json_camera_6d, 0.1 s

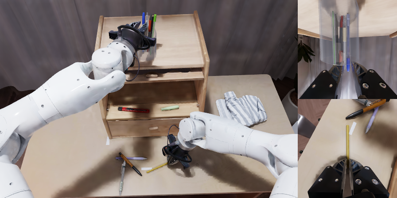R 91 258 1006, -29 67 69, -41 -74 54, 6. L -24 -248 786, 31 -68 66, -95 -21 23, 16. Camera 983, -3 -58 -81
{"right": {"position": [0.091, 0.258, 1.006], "rotation": [-0.866, 0.122, -0.486, -0.408, -0.735, 0.541], "gripper": 0.006}, "left": {"position": [-0.024, -0.248, 0.786], "rotation": [0.014, 0.702, 0.712, -0.949, -0.215, 0.230], "gripper": 0.016}}

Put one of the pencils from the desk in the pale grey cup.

{"right": {"position": [0.091, 0.256, 1.003], "rotation": [-0.866, 0.123, -0.485, -0.408, -0.735, 0.542], "gripper": 0.000}, "left": {"position": [-0.025, -0.249, 0.782], "rotation": [0.014, 0.702, 0.712, -0.949, -0.215, 0.231], "gripper": 0.015}}
